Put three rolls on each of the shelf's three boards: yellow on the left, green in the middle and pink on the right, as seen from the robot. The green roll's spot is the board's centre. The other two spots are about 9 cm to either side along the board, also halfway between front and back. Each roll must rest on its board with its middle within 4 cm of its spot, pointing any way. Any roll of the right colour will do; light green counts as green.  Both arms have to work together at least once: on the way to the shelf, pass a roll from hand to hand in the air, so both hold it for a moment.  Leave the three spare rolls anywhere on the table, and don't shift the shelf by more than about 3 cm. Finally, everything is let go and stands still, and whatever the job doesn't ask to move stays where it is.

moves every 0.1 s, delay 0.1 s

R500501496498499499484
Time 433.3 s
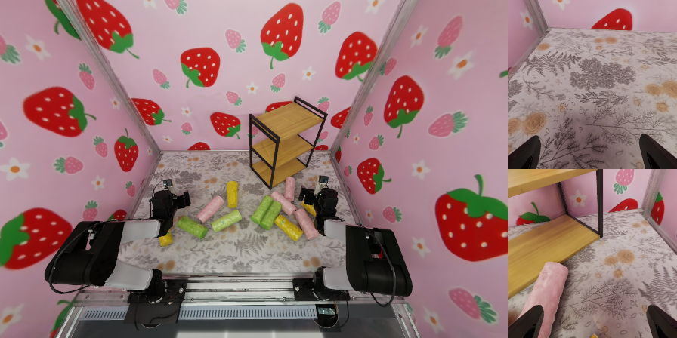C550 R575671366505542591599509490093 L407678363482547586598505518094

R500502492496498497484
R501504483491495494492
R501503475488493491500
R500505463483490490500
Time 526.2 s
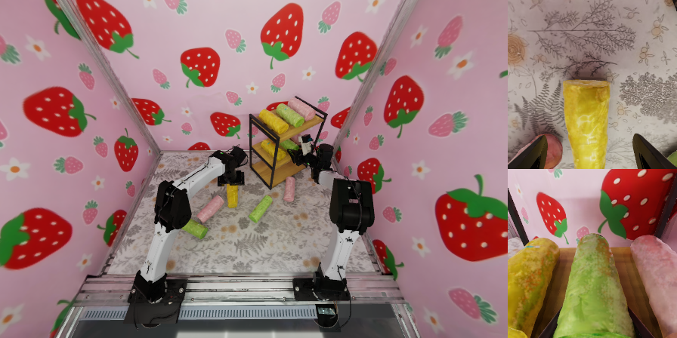C550 R551647413442516580581503559044 L475678376498597524600501506081

R499502508501503499525
R499502506501503499520
R499502506
R499502505
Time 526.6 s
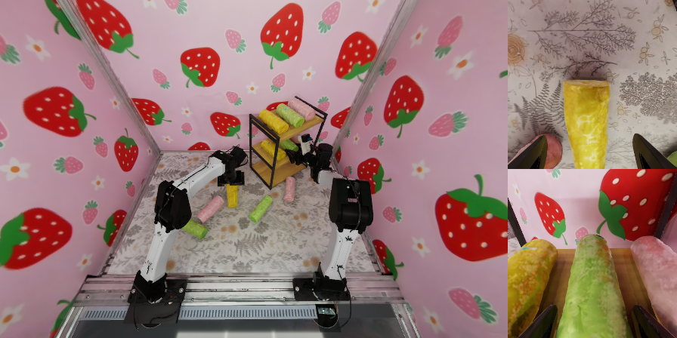C550 R551647414442516580581502558067 L475678376498597524600501506081

R499502505
R499502505
R499502505
R499502505
R499502504
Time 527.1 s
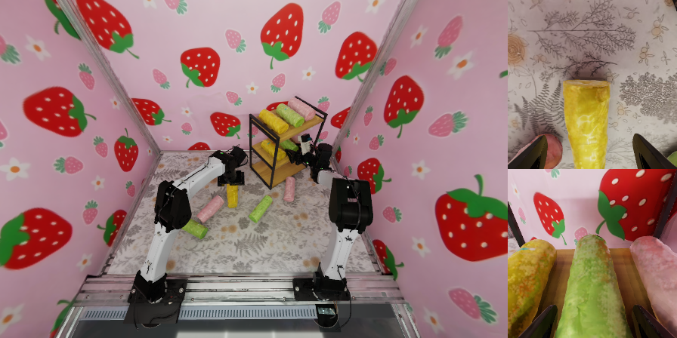C550 R551648414443516581582502557067 L475678376498597524600501506081

R500502503
hold
R506499495
R510498488
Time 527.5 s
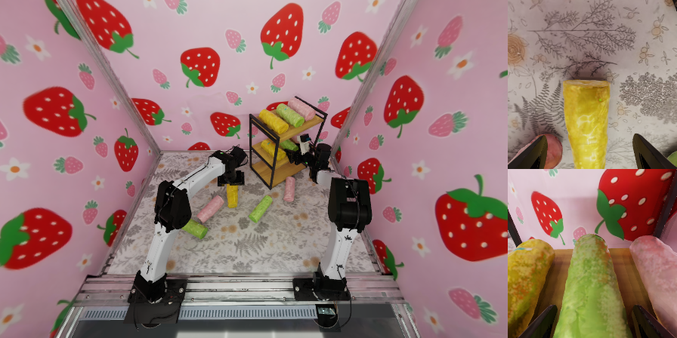C550 R551648415444516581582502557067 L475678376498597524600501506081

R520495473
R528491458
R531489446498504500516
R527486442498507500516
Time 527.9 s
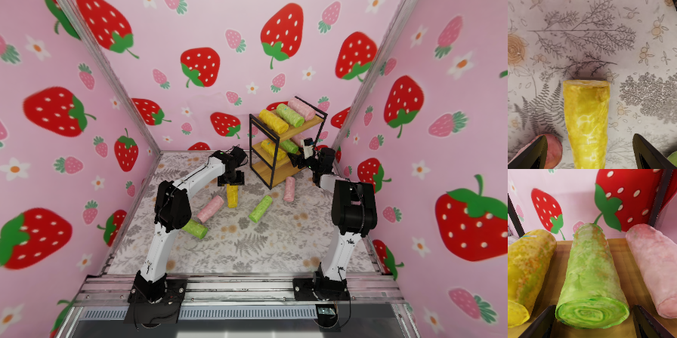C550 R558650406447518583584505553075 L475678376498597524600501506081

R510497442496515501508
R500510445493523501500
R494525452491529501500
R491530458492533500500
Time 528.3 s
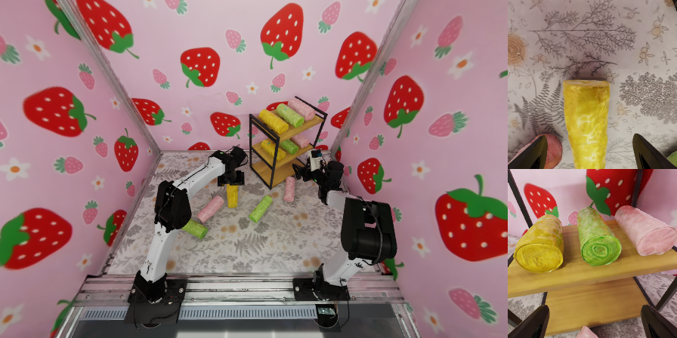C550 R557654387460526588592509539083 L475678376498597524600501506081

R496530463494535499500
R501529465496537498500
R505526466498537497500
R507523466500536496500
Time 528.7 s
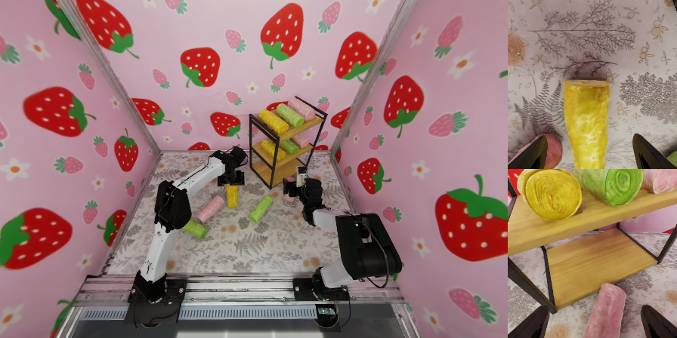C550 R549668374486537592599507513083 L475678376498597524600501506081

R511516468503532495500
R514512472504529495500
R517509478504524496500
R516508482503519497500
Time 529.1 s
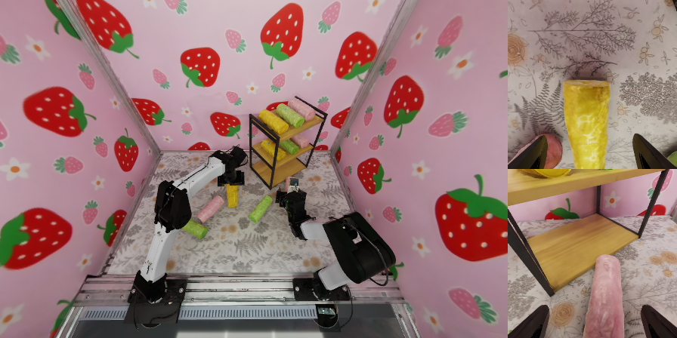C550 R546674365509537593600500490083 L475678376498597524600501506081

R516503487503514498500
R514501491502510499500
R511500494501507499500
R509501494500504500500
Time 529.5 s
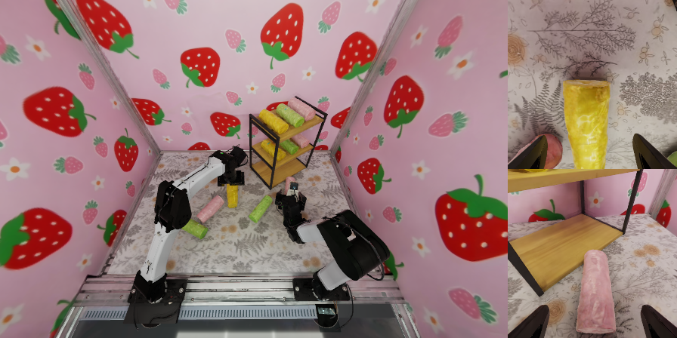C550 R549674363518534592598499481083 L475678376498597524600501506081

R507502495
R506502495
R506502495
R505502495
R505502495
R506502495
R506502495
R506502495
R506502495
R506502495
R505502495
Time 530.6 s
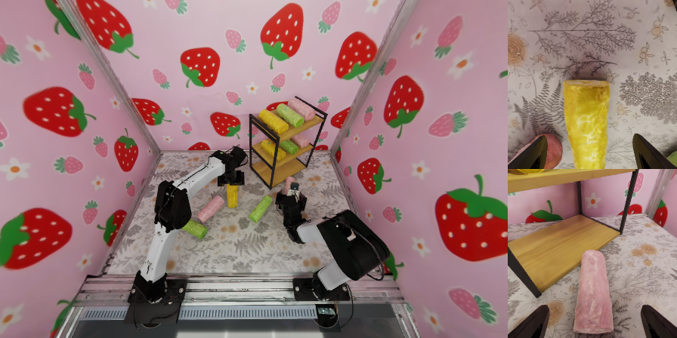C550 R549675362519535592598499480083 L475678376498597524600501506081

R503500497
R502498498
R501497499
R501497499
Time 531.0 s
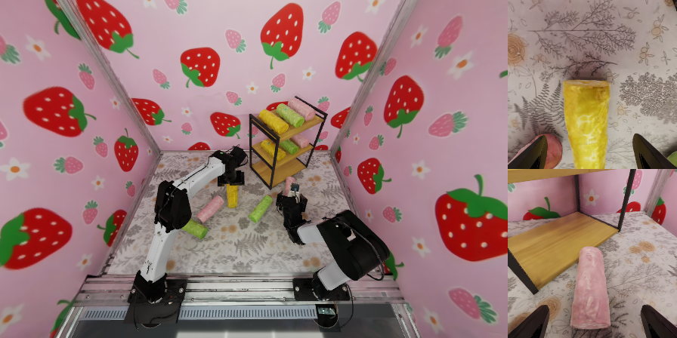C550 R550675361520535592598499479083 L475678376498597524600501506081

R501497499
R502497500
R502497500
R501498499
R500498499
R501498499
R500506502
R499513504
R499527509
R499536512
R500531514
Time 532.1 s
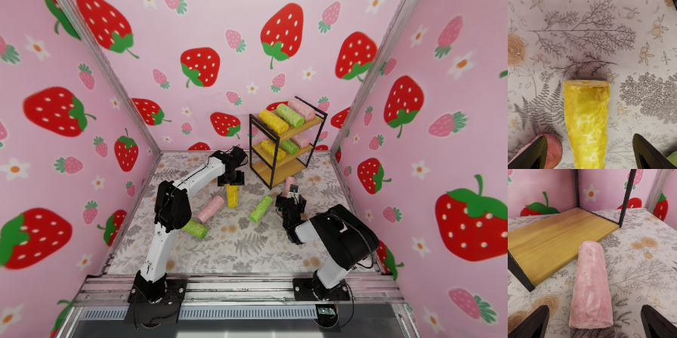C550 R550684362521538590598497479083 L475678376498597524600501506081

R500519517505500502500
R498505519507499503500
R496502517507498502500
R497500512505498501500
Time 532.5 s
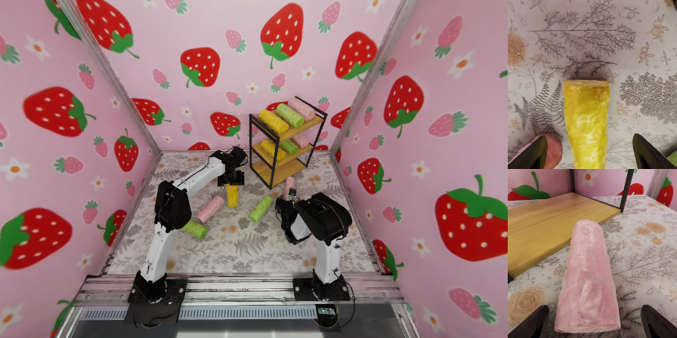C550 R551691365522536591597498477083 L475678376498597524600501506081

R497501509503498501500
R498501507502498500460
R498502506501498500460
R498504505500498499460
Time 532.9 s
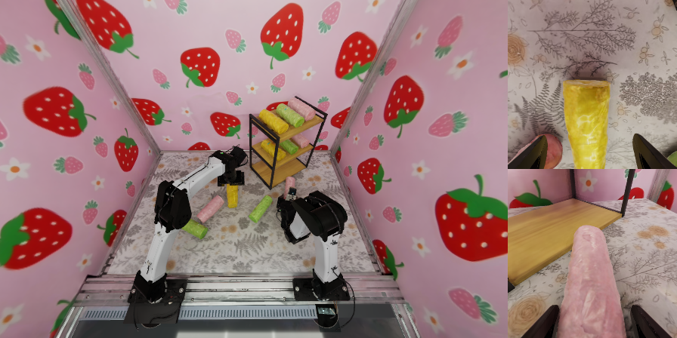C550 R551691367522534592597500477045 L475678376498597524600501506081

R498504504499498499471
R498504504499498499476
R498504503499498499476
R502498501499498499476
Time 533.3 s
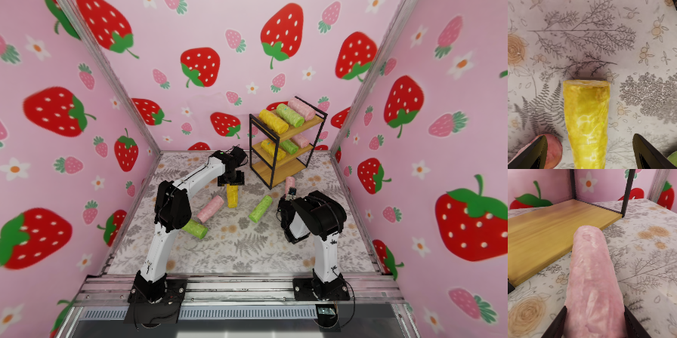C550 R550691367522534592597500477041 L475678376498597524600501506081

R505493499
R515482494499497499490
R522472489499497499490
R529471493497493498490
R532478497495488497490
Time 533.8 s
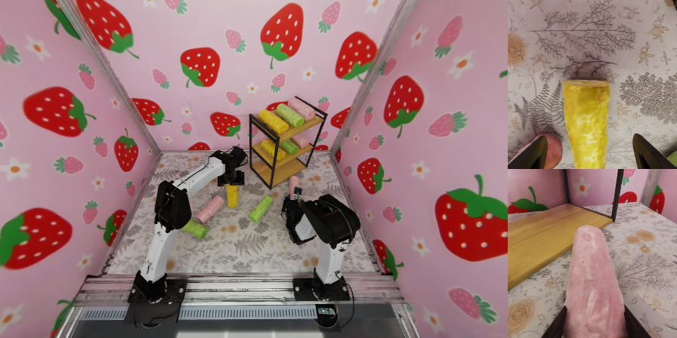C550 R558682364522533592597501476041 L475678376498597524600501506081

R534493504491481495490
R531504507488475495490
R523508511489469495490
R516504516492465497490
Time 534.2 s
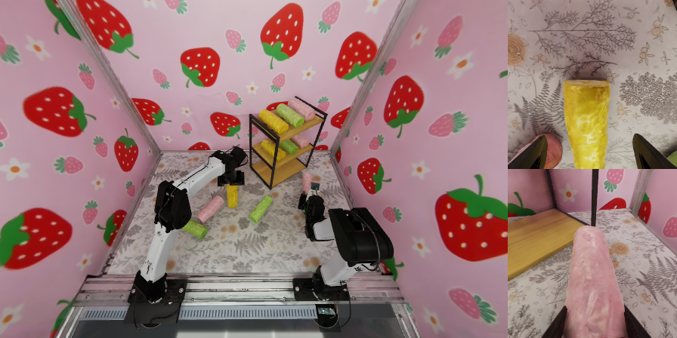C550 R577681365516540590599497484041 L475678376498597524600501506081

R511498520497461499490
R509498521499459501490
R505503520501458503490
R500505519503457505490
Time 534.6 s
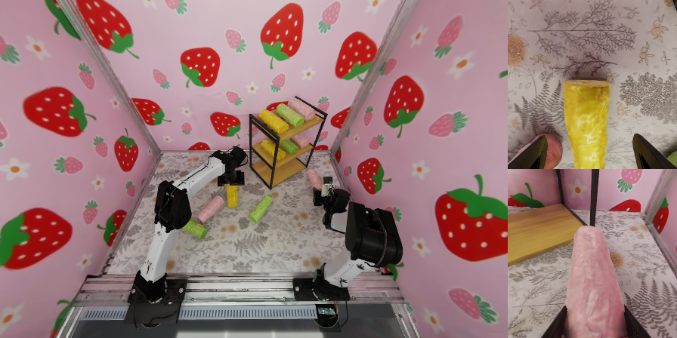C550 R589679373492542591599497511041 L475678376498597524600501506081

R493504515505460506490
R490501512506464506490
R487499506506470506490
R487499503506476505490
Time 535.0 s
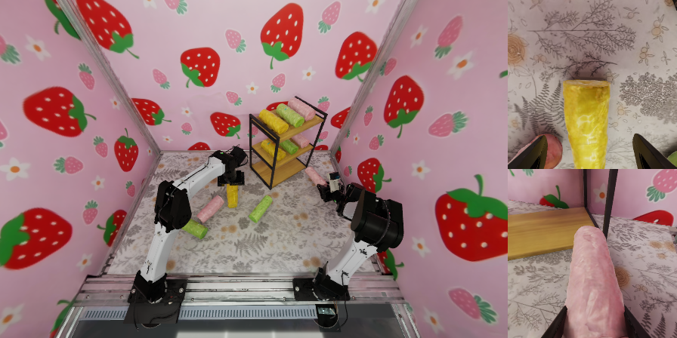C550 R592680380464537586592500539041 L475678376498597524600501506081

R488500498504483504490
R489501496502488504490
R491500496501491503490
R494500497501493503490
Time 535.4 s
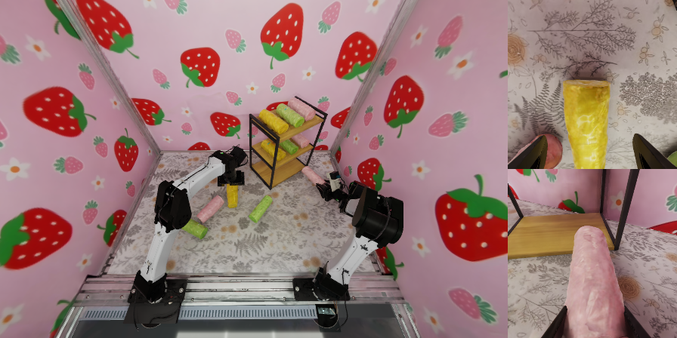C550 R590680380455534583588501547041 L475678376498597524600501506081

R495500498501494502490
R496500498501494502490
R496500498501495502490
R497500498501495502490
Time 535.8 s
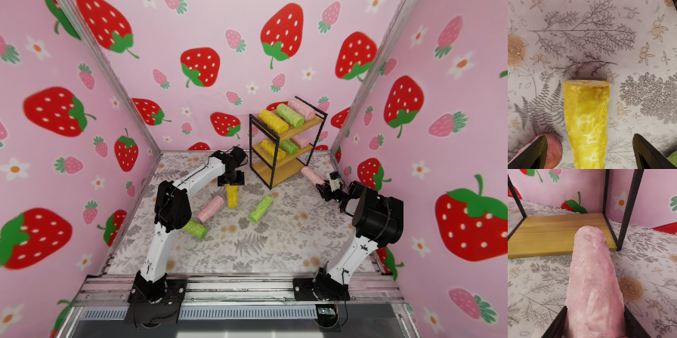C550 R589680380454534582587501548041 L475678376498597524600501506081

R497500498501495502490
R497500499501495502490
R497500499501495502490
R497500499501495502490
R496500498501495503490
R496500498501495503490
R496501498501495503490
R497501498501495503490
R497501498501496502490
R497501499501496502490
R497501499501496502490
R497501499501496502490
R497501499501496502490
R497501499501496502490
R497500499501496502490
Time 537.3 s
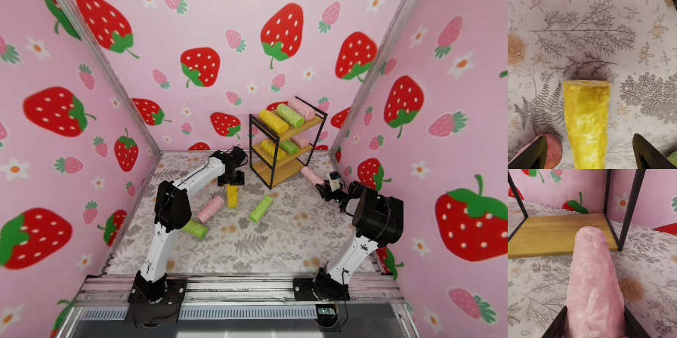C550 R589680380453533582587502550041 L475678376498597524600501506081

R498499499501497501490
R499498499
hold
hold
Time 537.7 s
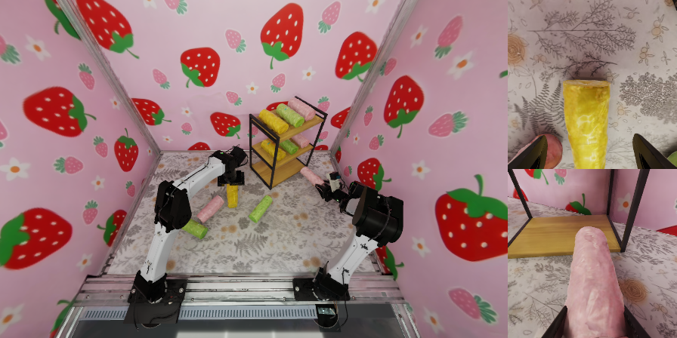C550 R589680380451532581586502551041 L475678376498597524600501506081

hold
hold
R496501507 L499507501
R493502514501499501490 L499515501
R485504530503500502490 L498528502
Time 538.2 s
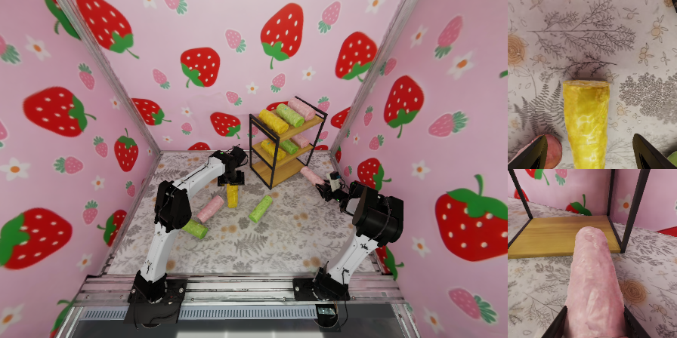C550 R589680381451532581586501552041 L475678376498597525600500506081

R478505542504500503490 L498539501
R470504555507501503490 L498537503
R470501561509503504490 L499533505
R472501563510505504490 L499524506
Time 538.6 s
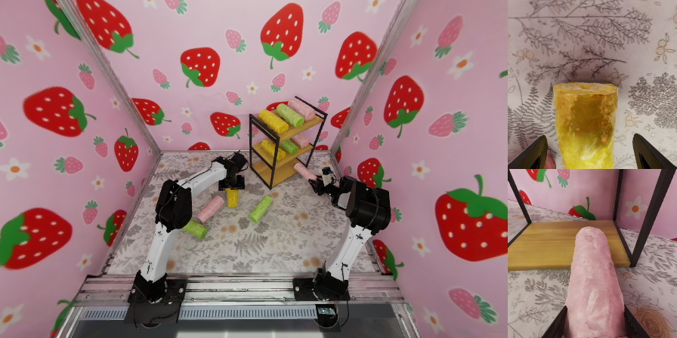C550 R579684395445527579583502556041 L475689376497597523600501506081

R474501562509506505490 L498519506
R479500554508507504490 L497515505
R483499547507507504490 L496515503
R488499537506506503490 L495514501
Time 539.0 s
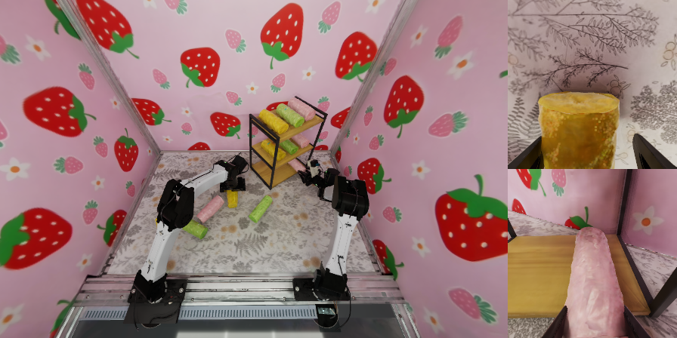C550 R570687412445520581583502556041 L476693377498597525600500506081

R492499530504506503490 L495514500
R494500523503505502490 L495512500499500501460
R494500519502505501490 L495511500499500501460
R494501515502505501490 L495510499499500501460
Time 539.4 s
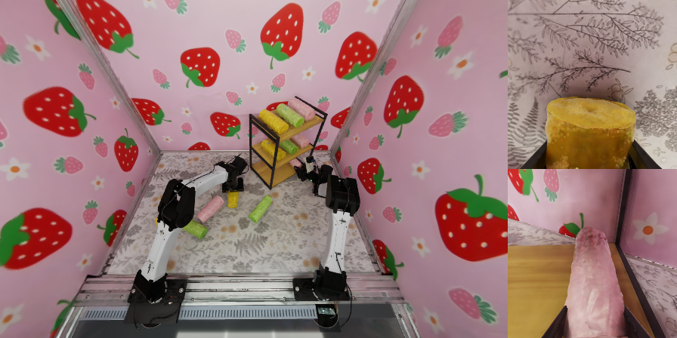C550 R567688420446517582584501555041 L476694378498597526600500507051

R494502512501504501490 L495509499499500501466
R496502509501504501532 L495509499499500501466
R498502507500504501532 L495508499498500501466
R499502505500504501524 L495508499
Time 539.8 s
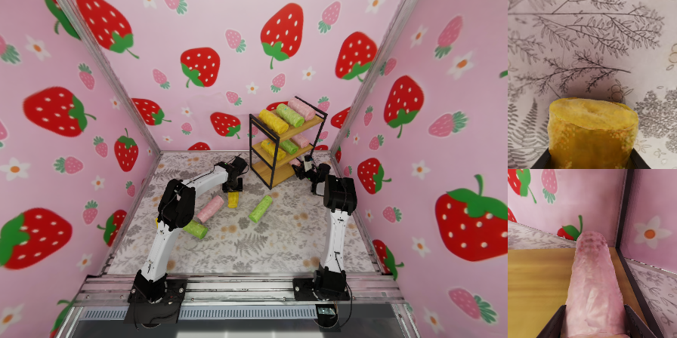C550 R566688422446516582584501555071 L476695378499597526600500506051

R499503504500504501500 L495508499
R499503503500504501500 L495508499
R499503503500504501500 L495508499
R499503503500503501500 L495500499
R499503503500503501500 L495492499
R499503503500503501500 L497475498499499500490
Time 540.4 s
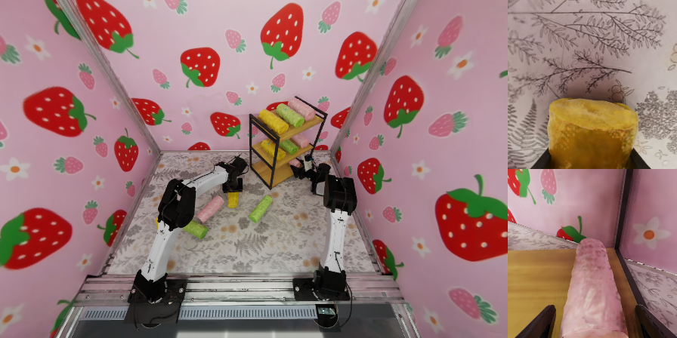C550 R566688422446516583584501555071 L475695378498597526600500506051

R499503503500504501500 L499460497499498500490
R499503504500504501500 L507451491500491496490
R499503503500503500500 L514448485501484492490
R503502496 L521453473501476488490
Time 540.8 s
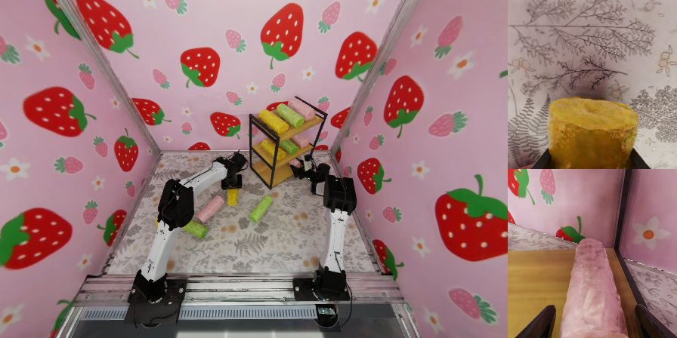C550 R566688422447516583584502554071 L475688378497597524599499513050

R508501489 L528450466502470484490
R517497474496502498500 L534446464503466480490
R524489462494502496500 L533448464502463478490
R522471453492502493522 L529453466501463478490
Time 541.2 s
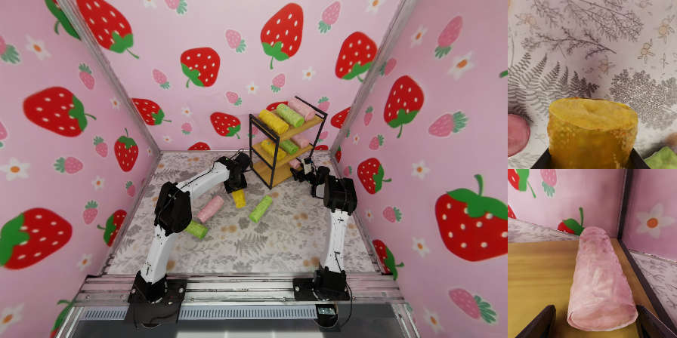C550 R568691415447521582585505553071 L484679368502597525591487540050

R512461449491501491522 L527458466499463478490
R486458443491498491512 L523462470499468480490
R469463438491496491500 L522464474499472481490
R458474434491496492500 L517467481500478484490
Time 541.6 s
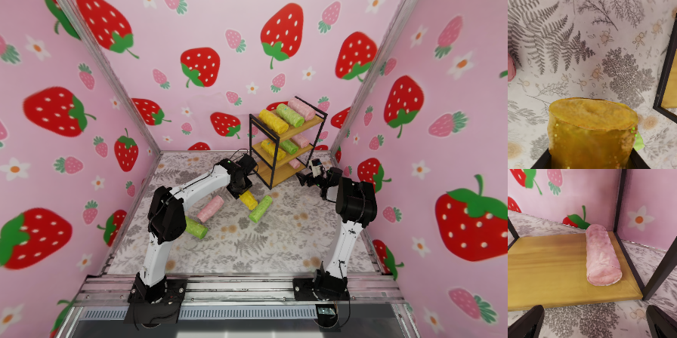C550 R570677398450531581585503552092 L490673360508596525572477566050

R454480433491496491500 L514470485501483486490
R456482433494496491500 L510474489501489490490
R459480433497496490500 L508476491501493492490
R461480433500495489500 L507477493502497493490
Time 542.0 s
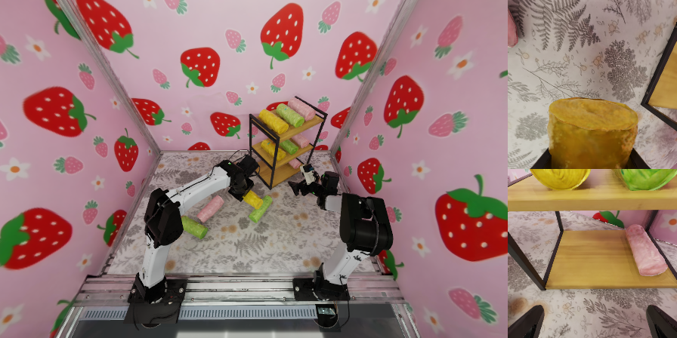C550 R554669377446538575581500559092 L492671357511596526561473575050

R461481433502494489500 L506477494502498494490
R462482434505493489500 L506477494502499494490
R463485434507492490500 L506477494503500494490
R465487434510490491500 L506477494503500495490
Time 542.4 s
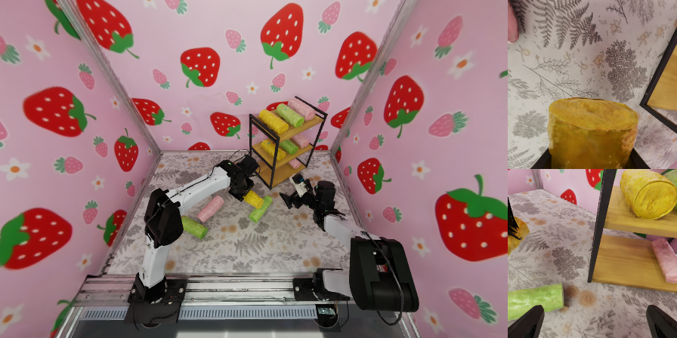C550 R539659356441537572573487567092 L492671357511596526559473576050

R466488435511489492500 L505477494503500495490
R469492444511489493500 L505477494503500495490
R472495453511490494500 L505477494503500495490
R477505474507494495500 L505477494503500495490
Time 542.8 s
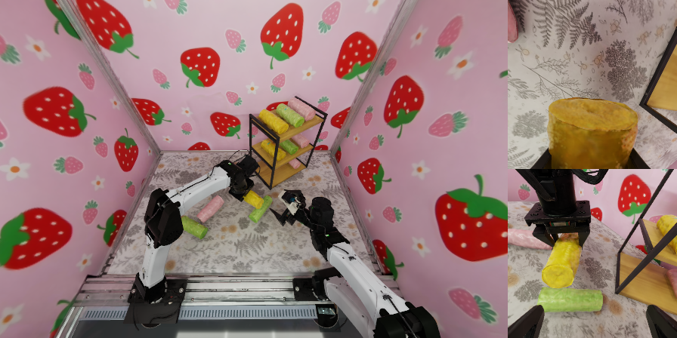C550 R525650336430528566560472575092 L492671357511596526559473576050

R479512492503498496500 L505477494503500495490
R485511506502502497500 L505477494503500495490
R489510512502504498500 L505479495502500495490
R497500511504505500500 L503487497501500497490
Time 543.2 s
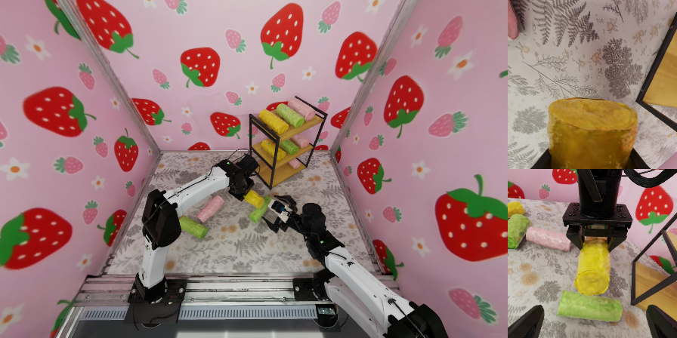C550 R518656334428533562554471579092 L493666356514595528558469575050

R501492508506504501500 L501496498
R502490505506503502500 L501502499
R502492503504503502500 L501502499
R502494503503503501500 L501502499
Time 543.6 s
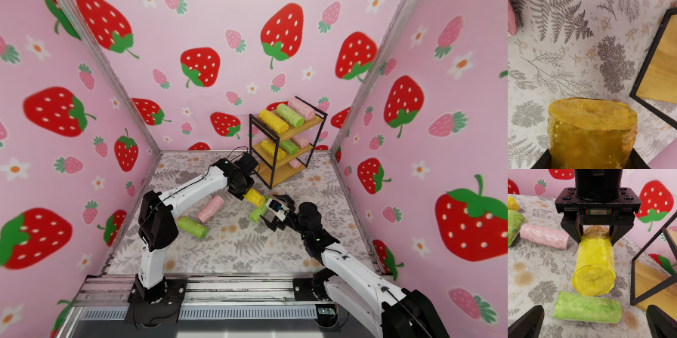C550 R517655335429531563555469577092 L493665356515595529558468575050

R502496502503503501500 L501502499
R502496502502502501500 L501502499
R502496501502502501500 L501502499
R502497501502502501500
R502497501502502501500
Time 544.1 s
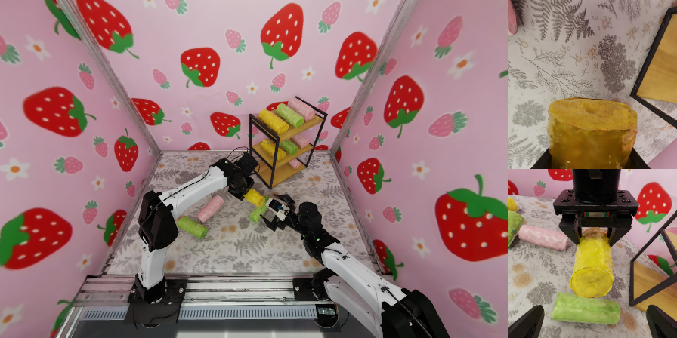C550 R517655335429531564556468577092 L494665356515595528558468575050

R502497502502503501500
R502497501502502501500 L500502501
R502497502502503501500 L500503501
R502497501502502501500 L500503501
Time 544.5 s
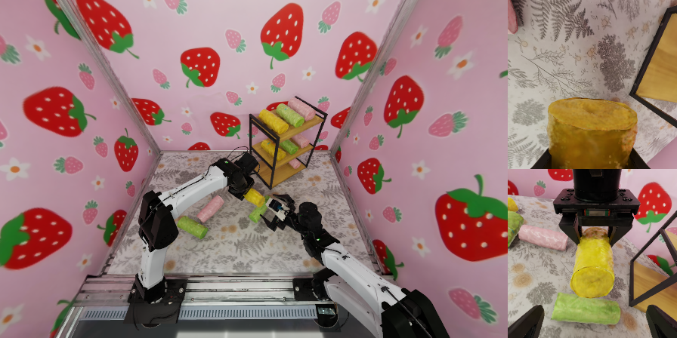C550 R517655335429530564556468577092 L494664356516595528558468575050

R502497501502502501500 L500503500
R502497501502502501500 L500503500
R502497501502502501500 L500504500
R502497501502503501500 L500504500
R502497501502502501500 L500504500
R502497501502502501500 L500504501
R502497501502502501500 L500504501
R502497501502502501500 L500504500
R502497501502503501500 L500504500
R502497501502502501500 L500504500
R502497501502502501500 L499504501
R497497505503503502500 L500503500
R492497509504503503500 L499502500
R485498516505503503500 L500502500
R480496521506504504500 L500502500
R480491523507505505500
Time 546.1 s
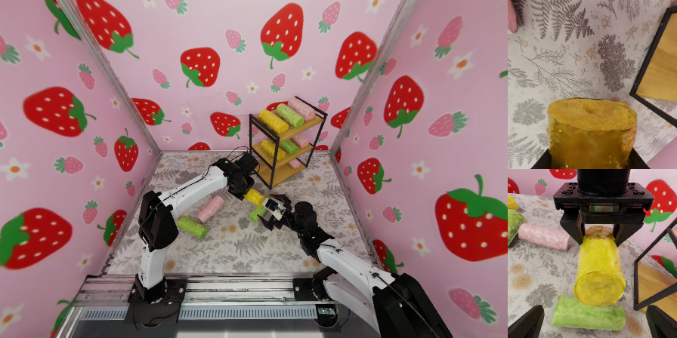C550 R513660338429533562554469578092 L494664356515595528558468575050

R483483523508505506500 L500502501
R488478521508505506500 L500502501
R491480517507504505500 L500502501
R494484512506504504500 L499503500
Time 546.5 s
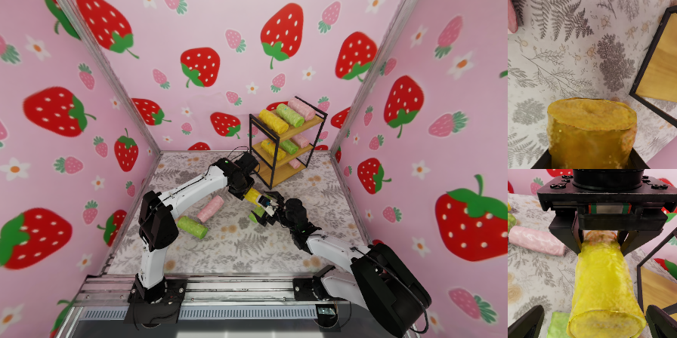C550 R508659343429529564556468577092 L494664356516595528558468575050

R496488508505503504500 L499503500
R498490506504503503460 L499503500
R499489506503503503460 L499503500
R499489505503503503460 L499503500
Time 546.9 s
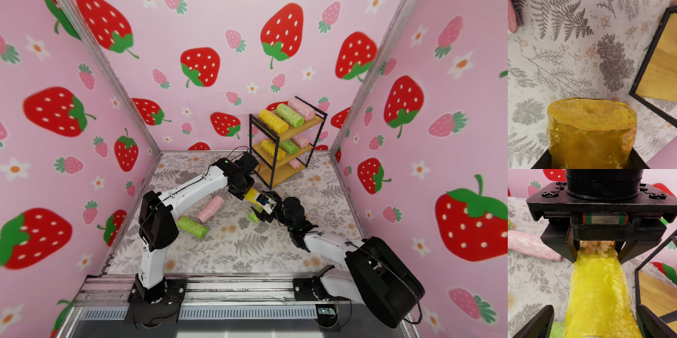C550 R507659344429528565556467576053 L494664356516595528558468575050

R499489504503503503463 L499503500
R499490503503502503471 L499503500
R499490503503502503476 L500503500
R500490503503502503476 L500503500
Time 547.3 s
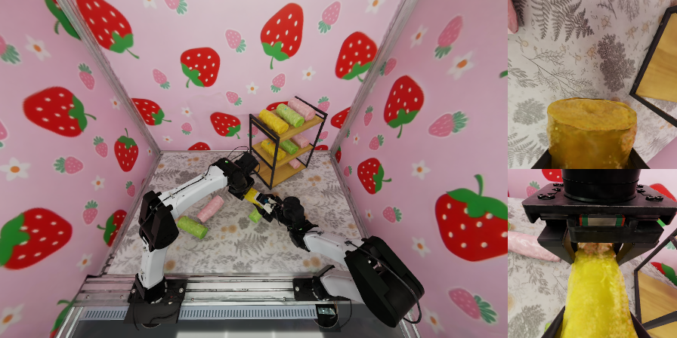C550 R506659345429528565557468576041 L494664356515595528558468575050

R499490503503502503476 L500503500
R500490503503502502490 L500502500500500500535
R500490503503502502490 L500502500500500500535
R500490503503502502490 L500502500500500500527
R500490502503502502490 L500502500
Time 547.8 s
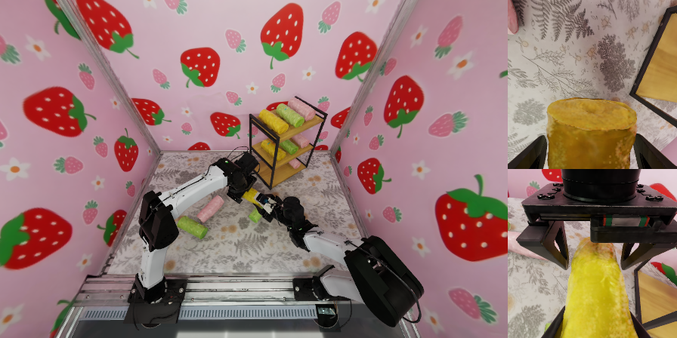C550 R506659345429528565557468576041 L494664356515595528558468575083

R500490503503502502490 L500502500
R500490502503502502490 L500502500
R499490502503502503490 L500502500
R499490502503502503490 L498496498
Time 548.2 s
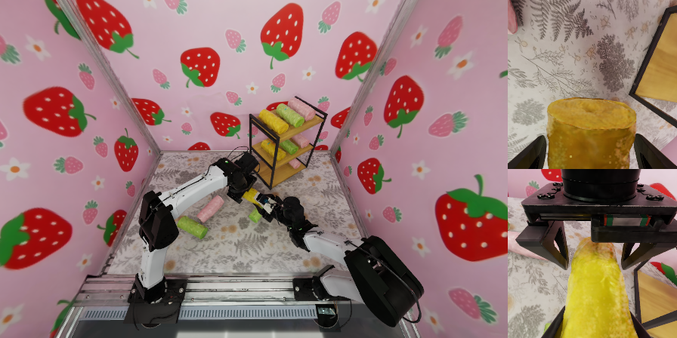C550 R506659345430528565557467575041 L494664356516595529558468575083

R500490502503502503490 L497489496
R507492503502502503490 L495477491500501501500
R513495503502503504490 L494464487500503501500
R528500501501504505490 L496464486502508501500
